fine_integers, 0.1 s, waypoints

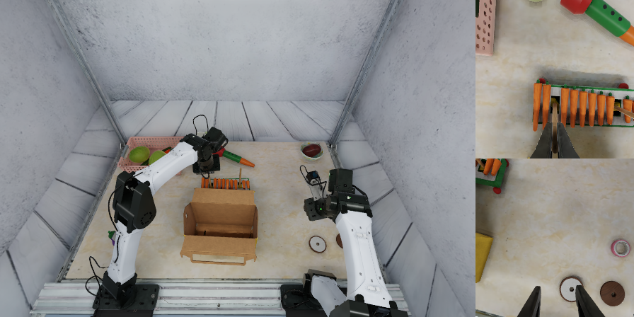R 238 -311 190, 47 12 -87, 25 -97 0, 35. L 432 63 152, 38 3 -92, 12 -99 1, 6. Camera -145 -56 875, 66 0 -75, 0 -100 1
23794,-31104,18986,-29570,-3726,-7720,3471,43197,6311,15186,-30652,-1860,-6150,612

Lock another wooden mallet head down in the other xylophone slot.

23845,-31128,19017,-29538,-3735,-7744,3470,43671,6612,14849,-30175,-3478,-6403,0
